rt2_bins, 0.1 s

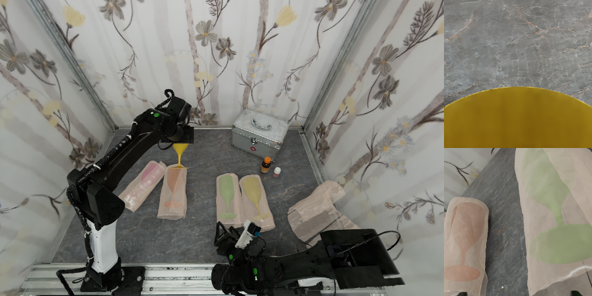R 143 -80 97, 91 28 -30, -3 -68 -74, 64. L 461 101 231, 54 -1 -84, -2 -100 0, 79. Camera -55 -62 797, 63 -1 -78, -1 -100 0

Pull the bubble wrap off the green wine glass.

0 128 128 128 128 128 128 82 129 129 128 129 127 128 80
